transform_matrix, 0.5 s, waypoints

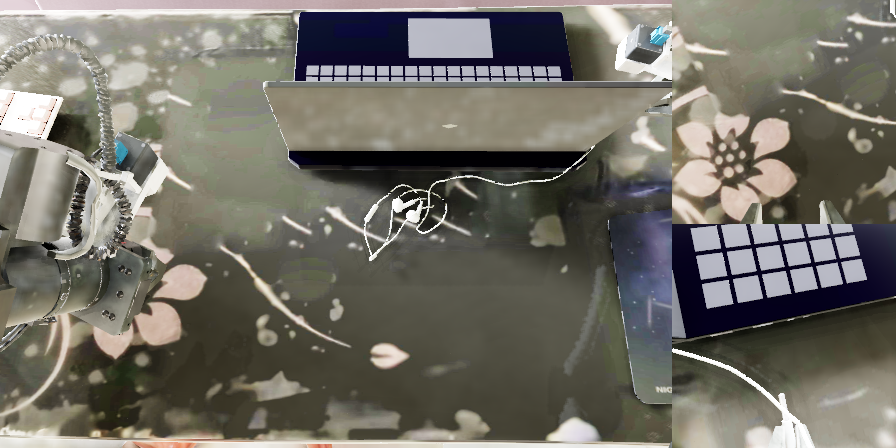R 475 -361 47, 27 49 -83, 95 -25 17, 6. L 222 183 152, 46 -23 -86, -44 -90 0, 31. Camera -13 -15 691, 45 3 -89, 1 -100 -3
right matrix: 0.123 0.954 0.273 0.475 0.834 -0.248 0.492 -0.361 0.537 0.168 -0.826 0.047; gripper: 0.006
left matrix: 0.772 -0.438 0.461 0.222 -0.375 -0.899 -0.227 0.183 0.514 0.003 -0.858 0.152; gripper: 0.031

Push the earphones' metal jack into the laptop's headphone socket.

right matrix: 0.106 0.947 0.304 0.492 0.822 -0.255 0.508 -0.342 0.559 0.196 -0.806 0.032; gripper: 0.000
